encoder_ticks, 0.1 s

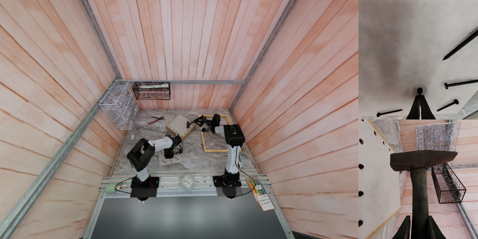R joints 4 128 70 55 -76 -87, 467 -106 143, 18 98 -1, 9 -1 100, 21. L joints -43 100 57 -58 -7 36, 191 154 16, -5 22 -98, -98 -17 1, 1. Camera -114 66 878, 63 -2 -77, -2 -100 1
2091,3499,2847,2676,1188,1054,21,1562,3180,2696,1392,1966,2461,1

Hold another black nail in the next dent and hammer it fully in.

2095,3493,2860,2660,1180,1057,0,1562,3167,2707,1371,1965,2459,0
